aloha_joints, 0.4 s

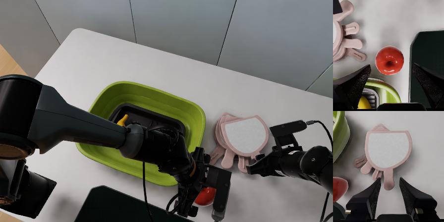R joints 6 92 -35 19 21 -46, 289 -250 79, 29 20 -94, 56 -83 0, 47. L joints -65 119 -69 -5 31 23, 152 -97 78, 1 -30 -95, -100 -4 0, 99. Camera 24 -58 700, 44 17 -88, 35 -94 0
[-1.140, 2.073, -1.197, -0.089, 0.543, 0.406, 0.99, 0.107, 1.599, -0.614, 0.340, 0.364, -0.798, 0.48]

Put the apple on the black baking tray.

[-1.143, 2.147, -1.201, -0.098, 0.453, 0.405, 1.00, 0.113, 1.681, -0.606, 0.429, 0.293, -0.890, 0.48]
